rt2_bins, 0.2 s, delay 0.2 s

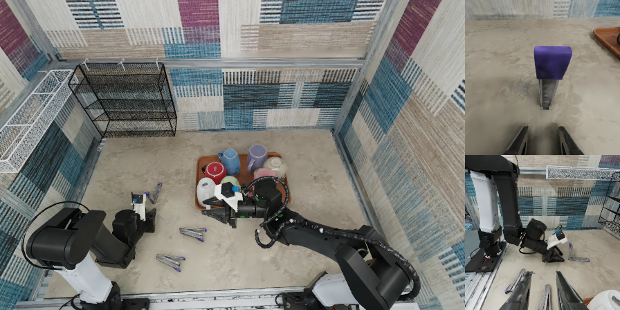R 222 16 229, 9 99 -7, 100 -9 0, 28. L 332 259 13, 86 -11 -49, -11 -99 2, 35. Camera -123 -58 883, 64 -1 -77, -3 -100 -2

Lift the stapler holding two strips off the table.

0 128 128 128 128 128 128 176 127 128 128 128 128 128 156
